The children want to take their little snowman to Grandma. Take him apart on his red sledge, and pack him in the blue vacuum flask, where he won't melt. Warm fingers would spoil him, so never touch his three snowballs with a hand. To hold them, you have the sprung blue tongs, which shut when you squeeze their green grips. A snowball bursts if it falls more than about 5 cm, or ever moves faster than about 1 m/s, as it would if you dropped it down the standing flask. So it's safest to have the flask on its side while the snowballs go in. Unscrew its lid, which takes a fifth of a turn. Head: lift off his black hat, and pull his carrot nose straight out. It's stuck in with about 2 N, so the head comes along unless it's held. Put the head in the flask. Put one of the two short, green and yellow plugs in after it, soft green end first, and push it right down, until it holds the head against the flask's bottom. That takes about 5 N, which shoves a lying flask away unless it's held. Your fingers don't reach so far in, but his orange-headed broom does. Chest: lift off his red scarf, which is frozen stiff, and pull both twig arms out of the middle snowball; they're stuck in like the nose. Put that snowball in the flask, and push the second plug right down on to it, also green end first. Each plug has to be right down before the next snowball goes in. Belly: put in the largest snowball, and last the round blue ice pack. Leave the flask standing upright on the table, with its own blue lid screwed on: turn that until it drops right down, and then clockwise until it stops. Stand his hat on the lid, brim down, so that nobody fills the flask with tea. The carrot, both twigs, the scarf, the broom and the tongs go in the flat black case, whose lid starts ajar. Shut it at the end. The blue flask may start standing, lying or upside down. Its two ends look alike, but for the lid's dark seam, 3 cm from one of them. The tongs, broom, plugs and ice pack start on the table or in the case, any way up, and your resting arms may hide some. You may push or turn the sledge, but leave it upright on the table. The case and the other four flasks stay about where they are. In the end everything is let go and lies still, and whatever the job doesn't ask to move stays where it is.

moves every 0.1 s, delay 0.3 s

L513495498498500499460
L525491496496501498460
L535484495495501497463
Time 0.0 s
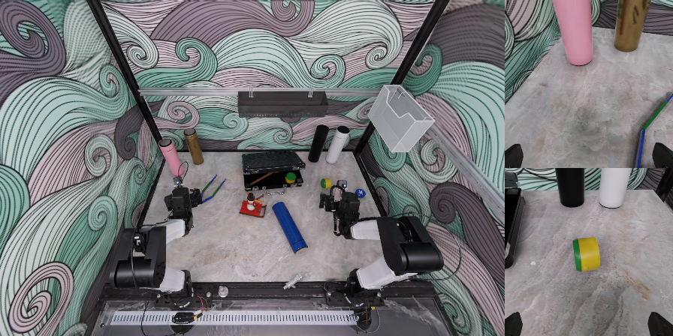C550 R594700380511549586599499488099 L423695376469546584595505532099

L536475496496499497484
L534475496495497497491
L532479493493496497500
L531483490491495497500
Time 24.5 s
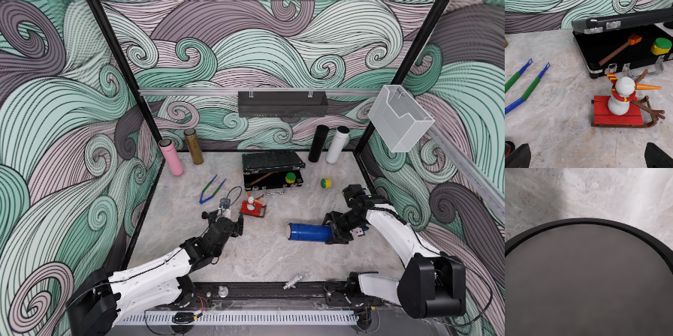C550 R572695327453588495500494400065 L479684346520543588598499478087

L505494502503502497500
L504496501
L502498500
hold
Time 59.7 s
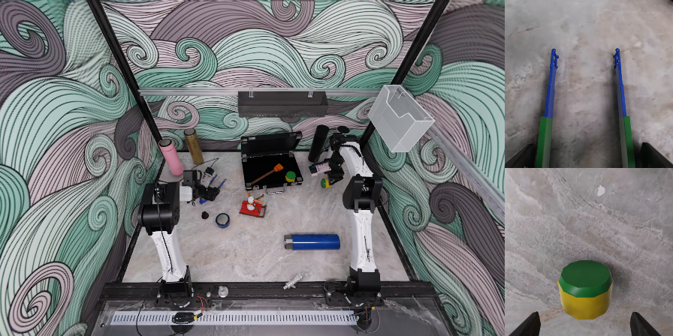C550 R593704405504600503494497600071 L448719399535572560587498451080

R500500502
R500500502
R500500502
R501500502
R501500502
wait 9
R498509500 L500500500500500500478
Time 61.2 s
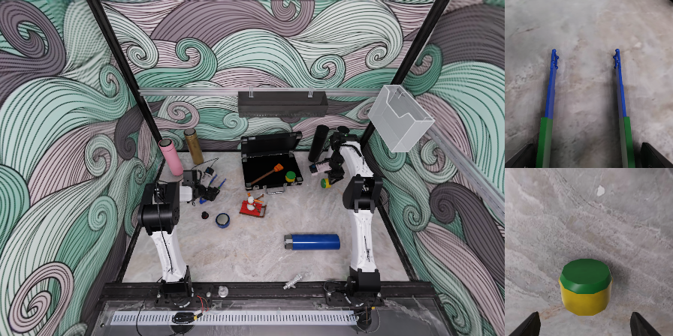C550 R593704405504600504494496600071 L448719399535572560587498451080

R495519500500499500500 L500500500500500500478
R495527499 L500501500500500500487
R496525500
R497513506505499499500
R497506507506499499500
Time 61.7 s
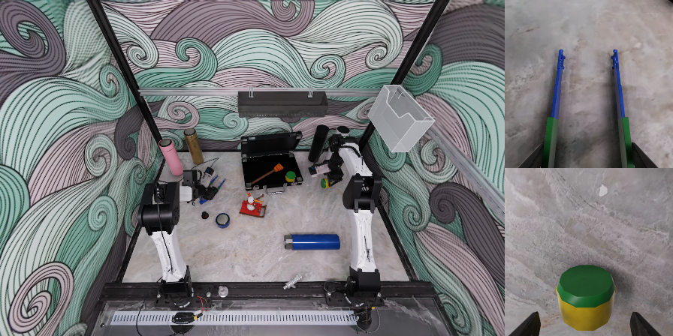C550 R593712403504600500494500600071 L448719399535572560587498451061

R498495508507499499500
R498489506506499499500
R497487504505499499500 L500487496499500500500
R497487502503499499500 L500474492497500499500
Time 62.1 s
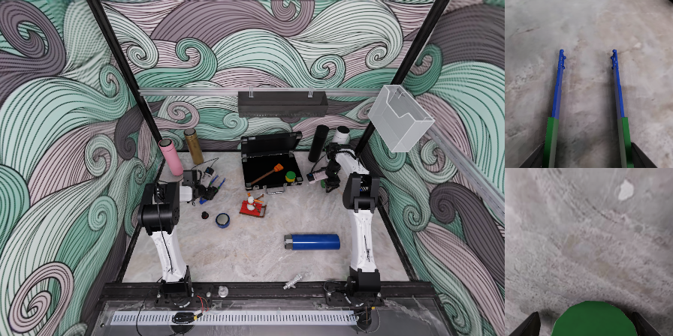C550 R593720404504600500494500600071 L448719399535572560587498451060

R497486500 L507473481496506499500
R497486500 L513478472495512500500
R497487500 L518487462494516500500
R498488499 L518494456493517501500
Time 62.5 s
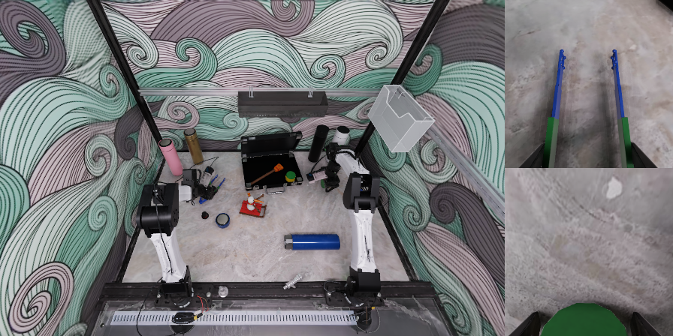C550 R593720405504600502494498600071 L449713398535572560587498451060

R499494498 L517494454493516502500
R500500497 L517493455494516504500
R500505496 L516492458494515504500
R500505496 L515493458494515504500
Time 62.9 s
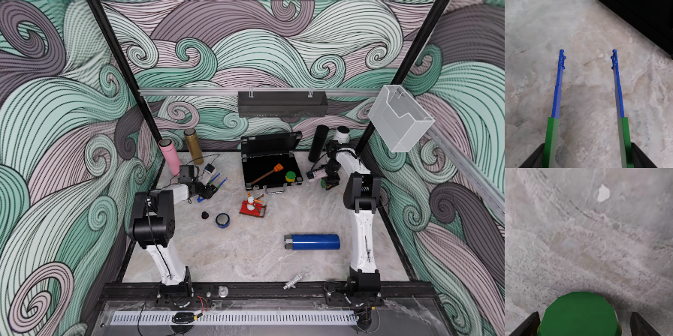C550 R593715406505600506493494600071 L452705390542572555580500440060

R500505497 L515496453493516504500
R500504498 L516498448492517503500
R500503499 L517499444491518503500
R500503500 L517500443491518502500
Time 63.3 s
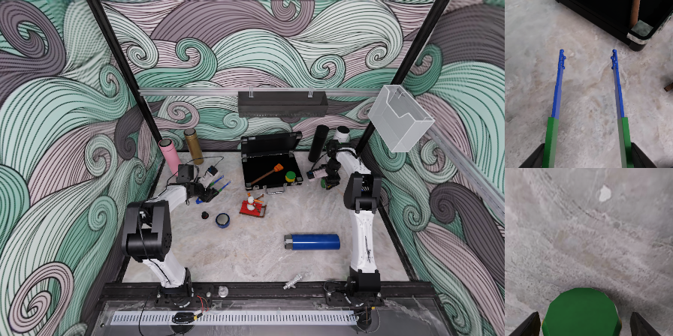C550 R593715405505600505493496600071 L456697382545574550571504430060

R500503500 L516501443490518501500
R500503500 L514503445490517500500
R500503500 L512506454491513500500
R500503500 L513508459491512500500
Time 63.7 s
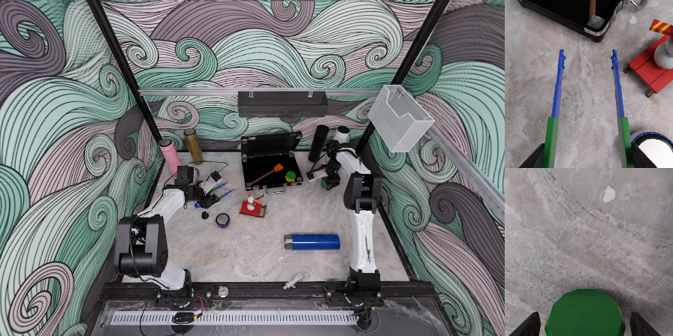C550 R593715405505600504493496600071 L460692370549577542559506420060

R500503500 L514510464491511499500
R500503500 L514509468492510499500
R500503500 L512509472492508499500
R500503500 L512511478493506499500
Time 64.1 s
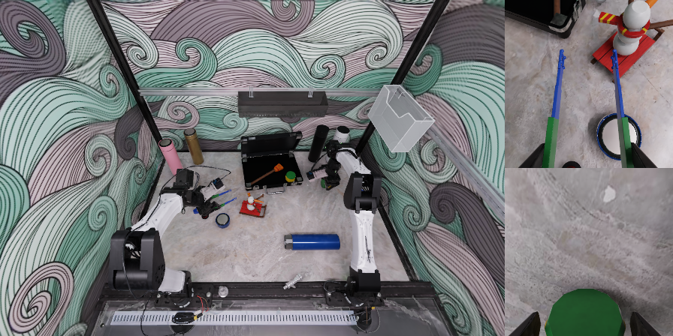C550 R593715405505600504493496600071 L463690361552578534550504413060

R500502500 L511512484494504499500
R500502500 L511514488494503499500
R500502500 L511513491494502499500
R500502500 L510513494495501499500
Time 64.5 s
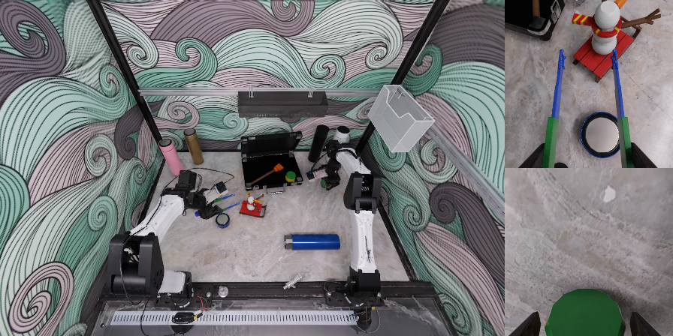C550 R593715405505600504493496600071 L466690357554579530545503411060

R500502501 L508514494495500499500
R500502501 L505514494494500499500
R500502500 L503515494494499499500
L502514493494499500500
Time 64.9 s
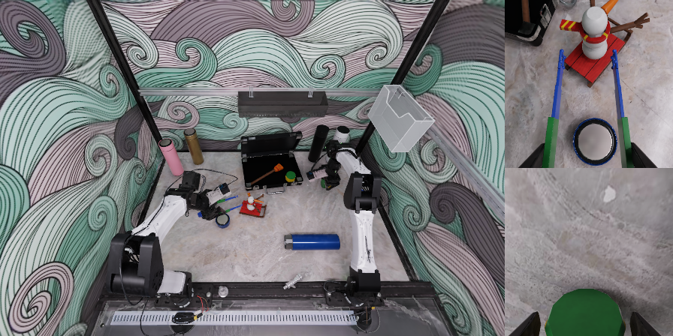C550 R593715405505600504493496600071 L469690356555578529543503410060

L502514493494500500500
L501514492494500500500
L500515493494500500500
L500513493494500500500
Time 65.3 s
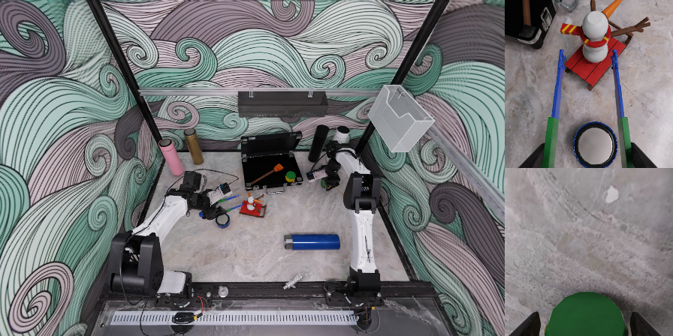C550 R593716404505600504493497600071 L469690357555578529543503410060

L501508496496500500500
L501503498
L501501498
hold
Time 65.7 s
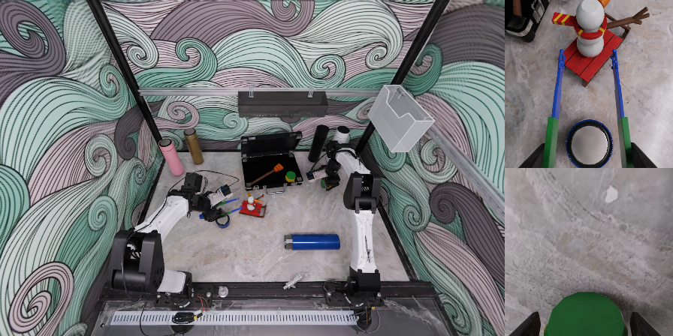C550 R593716405505600504493497600071 L469694355555580526543499410060

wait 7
L505500502
L509500504
L511499505
L507497508
L506495511503498500500
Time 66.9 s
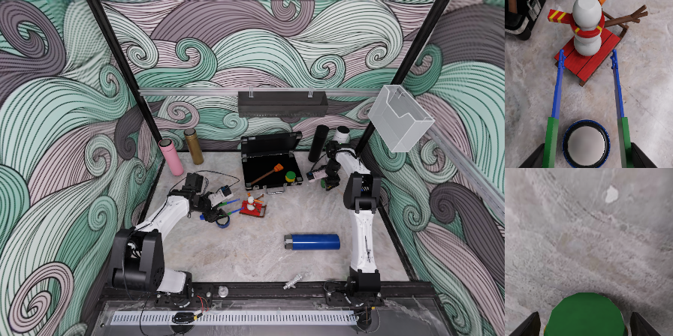C550 R593716404505600504493497600071 L471695354555580523542497409060

L505494514504498501500
L507494515504498501500
L506493516505498501500
L504491517506498501500
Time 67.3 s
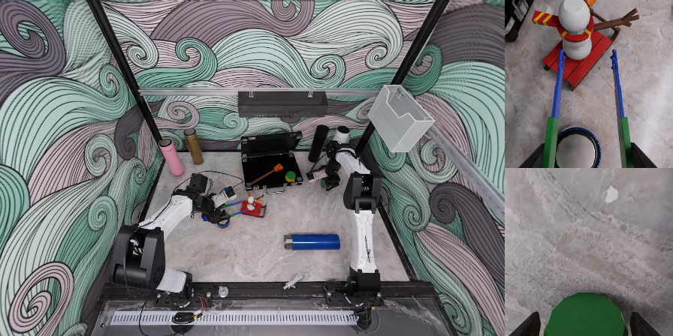C550 R593716404505600504493497600071 L474696353556580521542494409060

L501490517506498501500
L499490516506498502500
L499491515506498502500
L499491514506499502500
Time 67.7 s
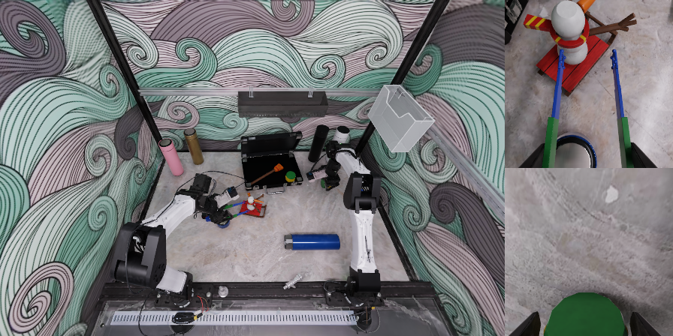C550 R593716404505600504493497600071 L476697354556580520542493409060

L499491514506499501500
L499492513505499501500
L499495508504499501500
L498498504
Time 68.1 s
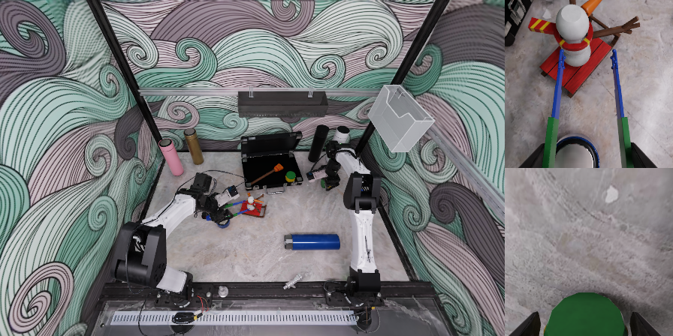C550 R593716404505600504493497600071 L476695356556580522542495410060

hold
hold
hold
hold
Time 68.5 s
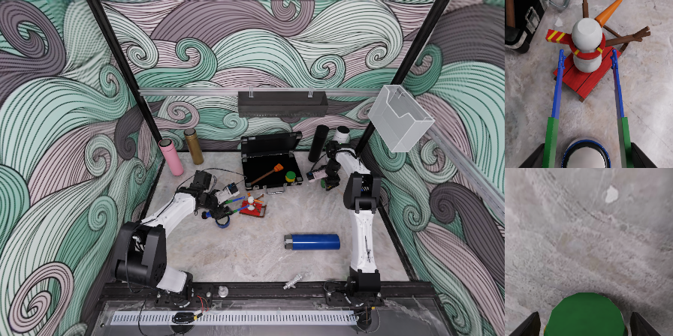C550 R593716404505600504493497600071 L475694358555580525543499410060

L503500501
L505499503
L508500504
L510500505
L510500506
L509500506
L507500505
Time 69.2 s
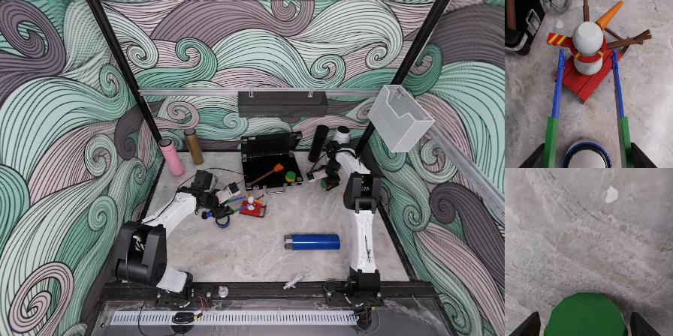C550 R593716404505600504493497600071 L477694358555580525543499410060

L507500505
L508500505
L507500505
L505500503
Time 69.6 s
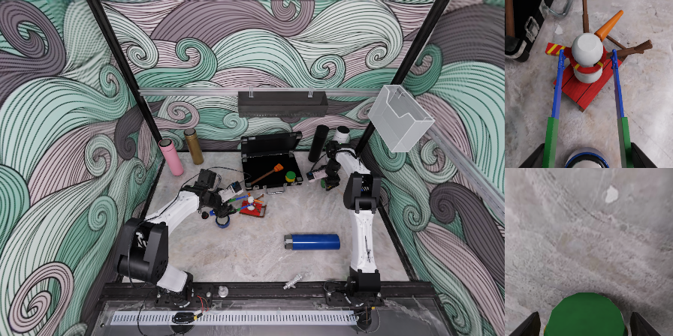C550 R593716404505600504493497600071 L479694360555580525543499410060

L502501502
L502501501
L502501501
hold
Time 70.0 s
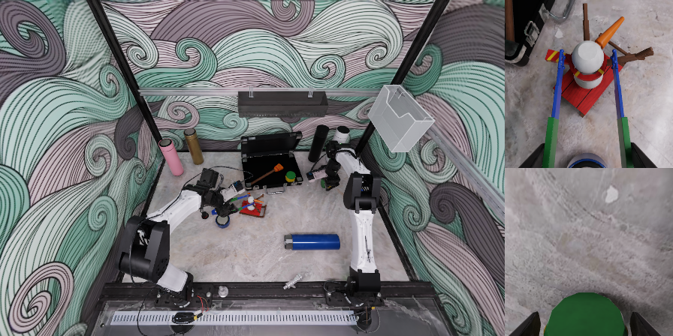C550 R593716404505600504493497600071 L481694360555580525543499410060

hold
hold
hold
hold
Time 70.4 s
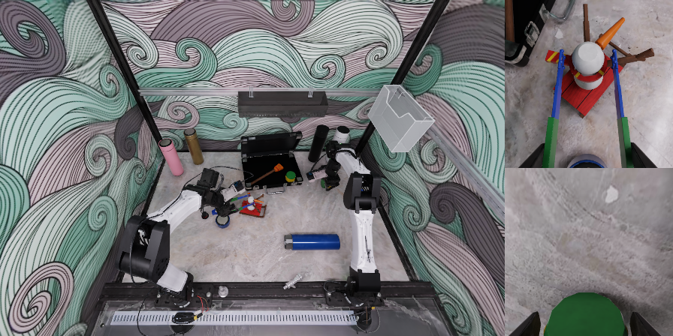C550 R593716404505600504493497600071 L481694361555580525543499410060

hold
R500500501501500500471
R500500501501500500471
R500499501501500500485
R500499501501500500493
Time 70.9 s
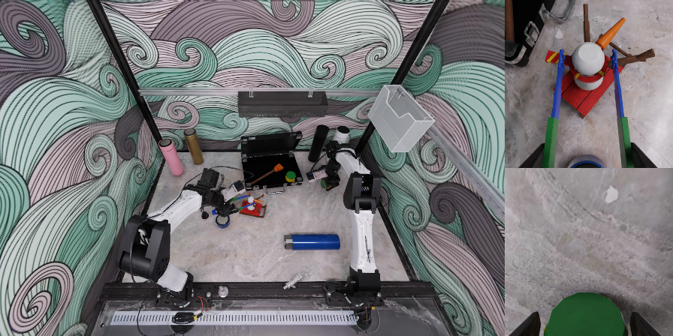C550 R593716404505600504493497600057 L481694361555580525543499410060

R500499501500500500493
R500499501500500500493
R499483497499502501490
R499468493497504501490
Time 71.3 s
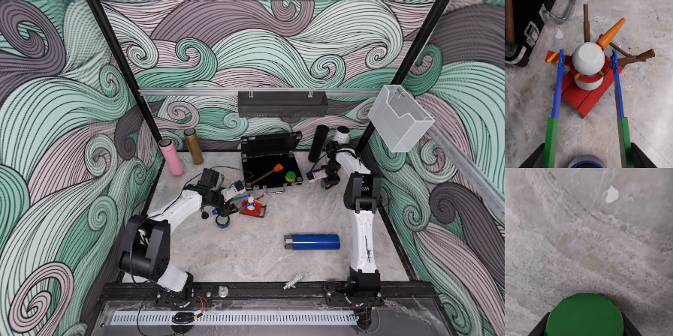C550 R593716404505600504493496600050 L481694361555580525543499410060

R494470489497509500490
R488481484495514500490
R478498483496518501490
R471505488499521501490
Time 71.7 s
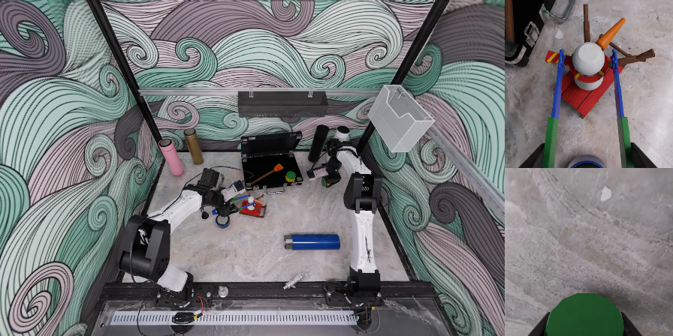C550 R593709406505600507495494600050 L481694361555580525543499410060

R468505489500523501490
R468501492502525501490
R469499492502527501490
R469500491502529501490
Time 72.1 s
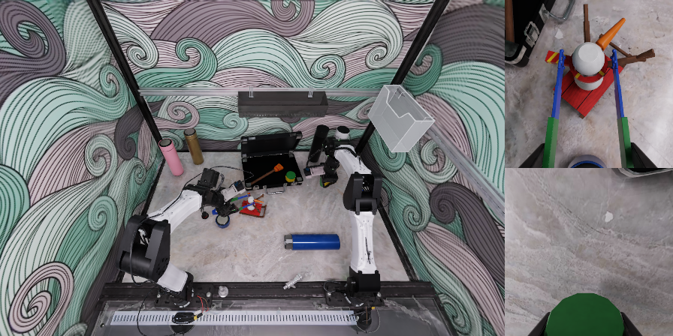C550 R585709400506600501511498599050 L481694361555580525543499410060

R468501490502530501490
R468502490501531501490
R468502490501531501490
R469502490501532501490
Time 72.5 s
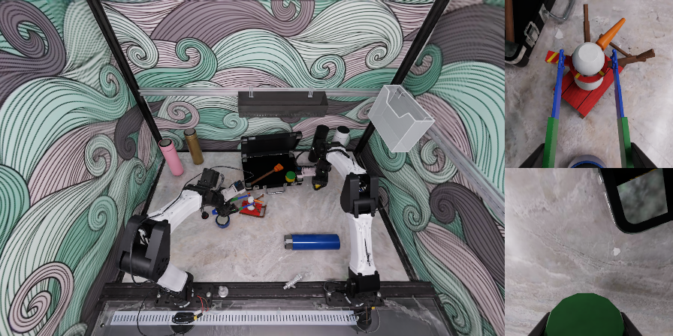C550 R575708396507600501533497594050 L481694361555580525543499410060

R469502489501532502490
R469501489501532502490
R468501489502532502490
R468501489502532501490
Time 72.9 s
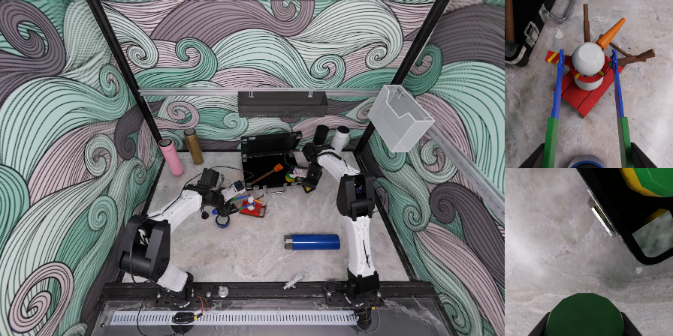C550 R566709392508600499557497582050 L481694361555580525543499410060

R467501489501532501490
R467501490501532501490
R468502490501532501490
R469502489501532501490
